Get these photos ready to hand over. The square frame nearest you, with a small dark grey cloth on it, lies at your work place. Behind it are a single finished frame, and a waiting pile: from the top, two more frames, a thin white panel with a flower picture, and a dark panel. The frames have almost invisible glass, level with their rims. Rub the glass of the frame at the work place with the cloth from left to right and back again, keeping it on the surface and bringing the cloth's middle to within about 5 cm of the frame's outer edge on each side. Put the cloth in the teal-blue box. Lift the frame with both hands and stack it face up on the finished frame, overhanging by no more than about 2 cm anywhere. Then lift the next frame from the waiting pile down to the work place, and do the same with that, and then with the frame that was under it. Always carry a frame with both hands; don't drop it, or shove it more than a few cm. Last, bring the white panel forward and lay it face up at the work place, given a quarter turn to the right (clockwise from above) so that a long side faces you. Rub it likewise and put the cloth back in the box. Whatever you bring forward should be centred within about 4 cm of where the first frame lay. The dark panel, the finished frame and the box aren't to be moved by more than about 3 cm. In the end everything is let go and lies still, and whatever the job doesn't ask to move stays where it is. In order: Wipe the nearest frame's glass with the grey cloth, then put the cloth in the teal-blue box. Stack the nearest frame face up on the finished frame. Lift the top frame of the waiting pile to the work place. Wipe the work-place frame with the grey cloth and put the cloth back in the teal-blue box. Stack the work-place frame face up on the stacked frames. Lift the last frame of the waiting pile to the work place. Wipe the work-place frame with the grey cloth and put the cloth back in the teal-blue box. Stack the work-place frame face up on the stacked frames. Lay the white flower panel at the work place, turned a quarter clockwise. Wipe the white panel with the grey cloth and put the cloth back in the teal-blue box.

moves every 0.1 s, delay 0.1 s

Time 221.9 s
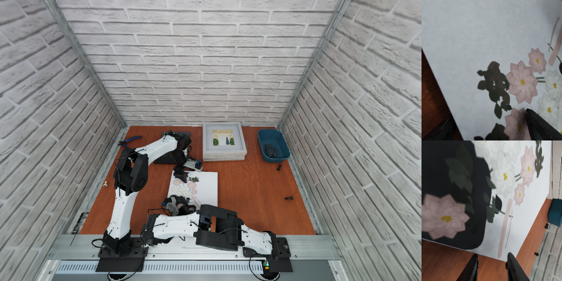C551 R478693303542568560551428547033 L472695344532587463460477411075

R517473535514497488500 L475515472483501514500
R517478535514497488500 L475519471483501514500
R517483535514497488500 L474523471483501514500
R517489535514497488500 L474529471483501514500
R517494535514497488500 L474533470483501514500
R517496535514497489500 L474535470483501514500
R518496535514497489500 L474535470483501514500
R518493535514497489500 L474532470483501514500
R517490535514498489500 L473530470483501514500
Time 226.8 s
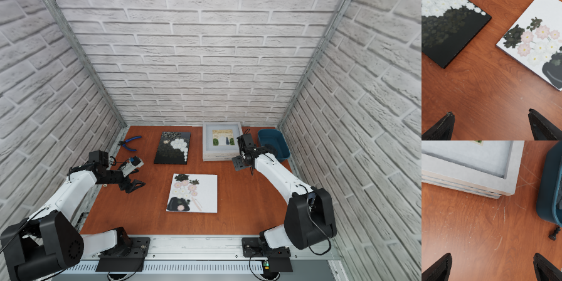C551 R547673357514589544595475521092 L415674335551578537561498420082

R549500524498504500500 L458507499500479502500
R545499518498505498500 L464507501500483503500
R543499517498504498500 L469508502499485503500
R543500517497504499500 L472510501498487502500
R550501521497505501500 L471509500498486502500
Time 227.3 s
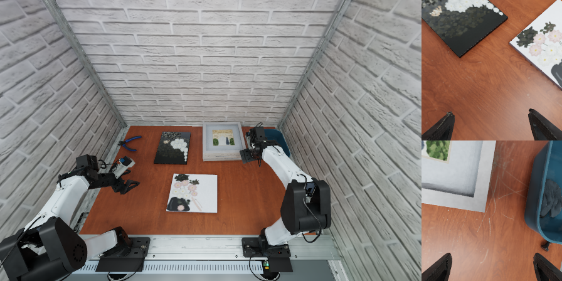C551 R557672367510589544597481517092 L407673335546576546571499430082

R546502512496505499500 L473510501498488503500
R544503509495504499500 L478511501498490503500
R544503510495504500500 L481512501497491503500
R549503515495505501500 L481512501497492503500
R545505507494505500500 L481511502497492504500
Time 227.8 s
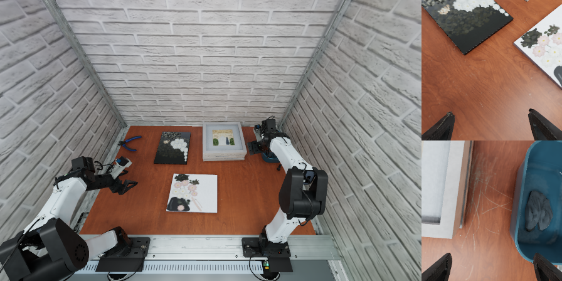C551 R569671378505589545598488513092 L405672334545575549574499433082

R545506505493505500500 L481511502497492504500
R545506505492505501500 L483511501497493504500
R549506511493505502500 L487511500497495503500
R543508503493505501500 L491509500497497503500
R542509498492505501500 L495506500497498502500
